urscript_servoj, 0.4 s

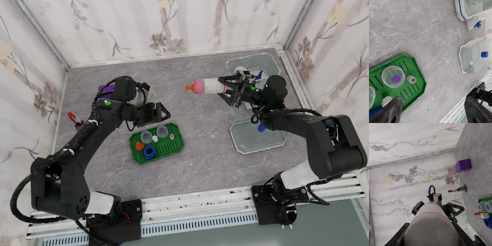R joints 9 88 36 53 -55 102, 359 -123 238, 47 88 0, -17 9 -98, 52. L joints -21 85 62 -39 33 -20, 299 104 164, 21 -64 -74, -21 -77 60, 76. Camera -108 42 872, 46 -3 -89, -11 -99 -2
servoj([0.1533, 1.5287, 0.6205, 0.9275, -0.9603, 1.7867]) # right
rq_move(118) # right
servoj([-0.3722, 1.4849, 1.0874, -0.6743, 0.5719, -0.3526]) # left
rq_move(55) # left

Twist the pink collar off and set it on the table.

servoj([0.1472, 1.5294, 0.6209, 0.9273, -0.9596, 1.7869]) # right
rq_move(147) # right
servoj([-0.2799, 1.4884, 0.9519, -0.0907, 1.0420, -0.2016]) # left
rq_move(54) # left
